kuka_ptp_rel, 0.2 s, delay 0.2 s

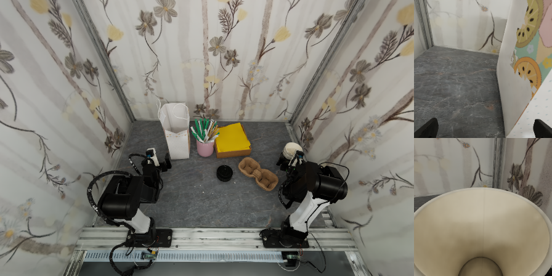R joints -17 107 19 80 -1 0, 388 -419 92, 95 -28 -15, -28 -96 0, 93. L joints -1 91 13 67 -6 -8, 371 311 109, 98 7 -19, 10 -99 11, 93. Camera -128 56 883, 63 -1 -78, 0 -100 1

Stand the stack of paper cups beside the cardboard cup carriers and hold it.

R: PTP_REL {A1 0.03, A2 0.42, A3 -0.08, A4 0.98, A5 0.01, A6 0.15}
R: GRIP(79.4)
